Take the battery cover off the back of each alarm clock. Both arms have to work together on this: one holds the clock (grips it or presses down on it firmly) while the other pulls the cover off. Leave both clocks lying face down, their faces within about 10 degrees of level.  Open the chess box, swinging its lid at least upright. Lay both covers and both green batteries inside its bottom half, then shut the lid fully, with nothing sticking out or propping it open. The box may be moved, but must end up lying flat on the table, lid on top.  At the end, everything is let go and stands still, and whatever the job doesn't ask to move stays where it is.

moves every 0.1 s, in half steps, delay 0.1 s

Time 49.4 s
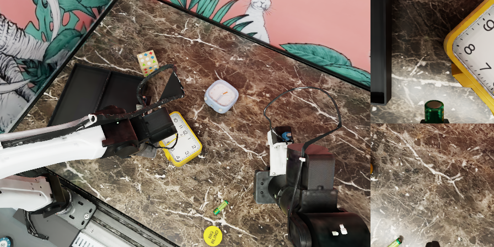C571 R544647275499588548600500503000 L465672301498597523600504493004

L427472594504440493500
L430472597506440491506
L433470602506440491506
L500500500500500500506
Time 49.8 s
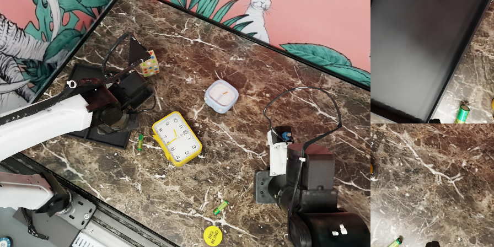C571 R544647275499588548600500503000 L452671314491597521597504523000

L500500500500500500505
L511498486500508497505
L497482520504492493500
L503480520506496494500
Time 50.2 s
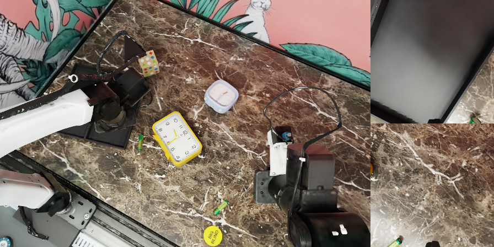C571 R544647275499588548600500503000 L449674314487598518596507527001

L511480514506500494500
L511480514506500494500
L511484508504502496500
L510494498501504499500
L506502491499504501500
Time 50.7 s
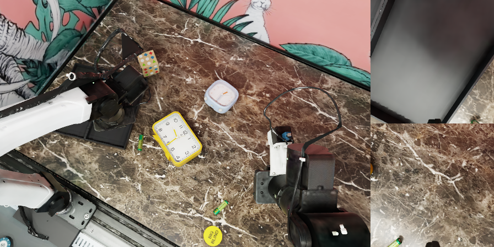C571 R544647275499588548600500503000 L449673314488598519596507527001

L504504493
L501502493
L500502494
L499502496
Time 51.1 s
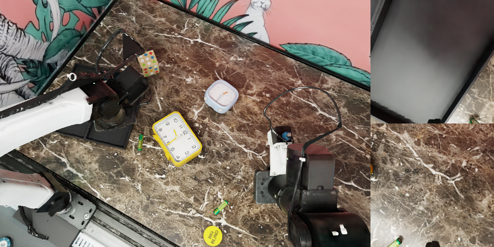C571 R544647275499588548600500503000 L450673314488598519596507526001

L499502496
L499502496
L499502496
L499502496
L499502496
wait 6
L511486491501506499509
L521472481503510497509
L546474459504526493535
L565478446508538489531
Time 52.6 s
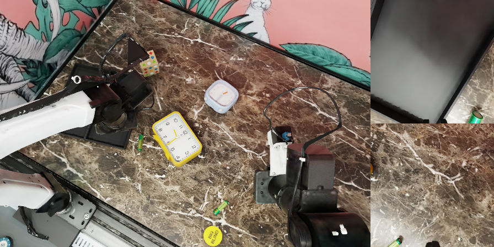C571 R544647275499588548600500503000 L452673310487598517598509519023

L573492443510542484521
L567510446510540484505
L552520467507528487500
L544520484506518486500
